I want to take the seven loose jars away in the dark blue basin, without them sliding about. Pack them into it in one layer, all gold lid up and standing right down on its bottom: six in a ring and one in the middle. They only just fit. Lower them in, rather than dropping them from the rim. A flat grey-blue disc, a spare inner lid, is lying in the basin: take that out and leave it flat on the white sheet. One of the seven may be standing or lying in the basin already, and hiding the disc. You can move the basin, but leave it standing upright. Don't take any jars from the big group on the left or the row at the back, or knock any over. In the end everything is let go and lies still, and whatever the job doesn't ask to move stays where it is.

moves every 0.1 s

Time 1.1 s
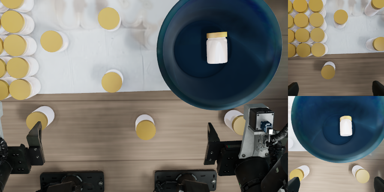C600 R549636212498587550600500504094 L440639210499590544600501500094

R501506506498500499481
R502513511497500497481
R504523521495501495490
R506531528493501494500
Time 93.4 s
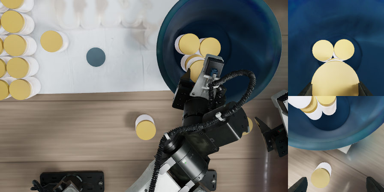C600 R580660212479590538587499550075 L540665233521577560597492477054

L500493512507495498490
L500494511506496499490
L499496508504497499490
L499498505
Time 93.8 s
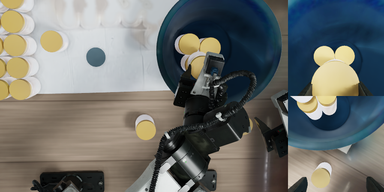C600 R580660212479590538587499550075 L540664236520574564598491480054

L499499502
hold
L499502500
L499502499
hold
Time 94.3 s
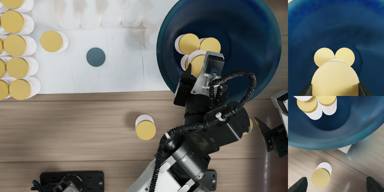C600 R580660212479590538587499550075 L540664236520573565598491480054

hold
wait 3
L501499508
L503499516
L506499527500500500490
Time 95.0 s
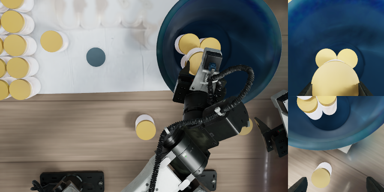C600 R580660212479590538587500550075 L539666239518574565598492482054

L510495533
L511493534501502500490
L510494532
L509499528499503502490
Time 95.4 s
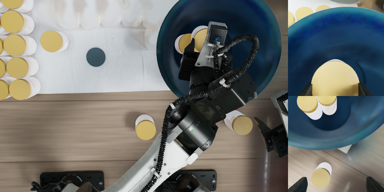C600 R580660212479590538587500550075 L542665253517572568598490485054

L508503526498504503490
L507508520497504503490
L506510515497504503490
L504514507496504503490
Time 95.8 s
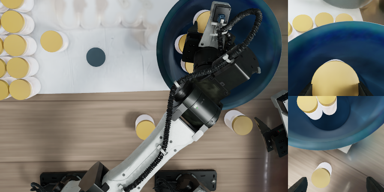C600 R580660212479590538587500550075 L544669261516572567599492486054

L504516501495504504490
L505517497495504503490
L506518495495505503490
L507521493495505504490
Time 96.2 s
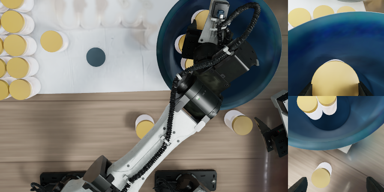C600 R580660212479590538587500550075 L544674262514575565599493486054

L507527492494505505490
L507534492492504506490
L507537491492504506490
L505531492493504506490
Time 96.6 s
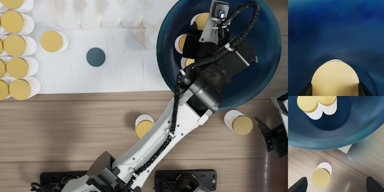C600 R580660212479590538587500550075 L546682261513578561599496485054

L502522493494503505490
L501516493496502504490
L501516493496502504490
L500516493496502504490
